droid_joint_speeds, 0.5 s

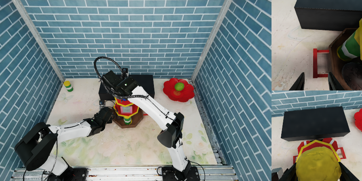R joints 51 117 132 -74 35 46, 378 -4 300, 71 -5 -71, -9 -100 -2, 67. L joints -40 89 42 -1 -32 -33, 340 135 91, 76 4 -64, 7 -100 2, 40. Camera -120 -52 890, 64 -2 -77, -1 -100 1

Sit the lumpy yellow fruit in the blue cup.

[0.00, 0.00, 0.00, 0.00, 0.00, 0.00, 0.49, 0.00, 0.00, 0.00, 0.00, 0.00, 0.00, 0.57]
